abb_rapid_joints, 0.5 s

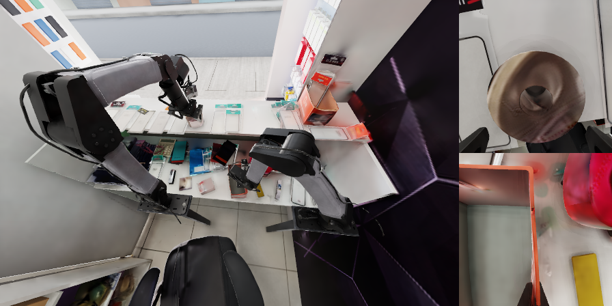R joints 64 137 51 11 21 51, 199 -22 82, 42 6 -91, 18 -98 2, 3. L joints -10 96 85 -65 1 0, 351 251 402, 22 -4 -97, -17 -99 1, 92. Camera -82 5 803, 53 10 -84, 11 -99 -5
T_ROB_R: MoveAbsJ [64.5,137.2,51.0,11.4,21.1,50.7], vmax, fine, tool0;
T_ROB_R: g_MoveTo 2.7;
T_ROB_L: MoveAbsJ [-10.0,95.9,84.6,-65.0,1.1,-0.2], vmax, fine, tool0;
T_ROB_L: g_MoveTo 92.0;

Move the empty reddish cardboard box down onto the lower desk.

T_ROB_R: MoveAbsJ [64.5,140.1,52.4,13.3,20.7,50.8], vmax, fine, tool0;
T_ROB_R: g_MoveTo 0.0;
T_ROB_L: MoveAbsJ [-10.0,96.3,77.2,-49.5,1.1,-0.8], vmax, fine, tool0;
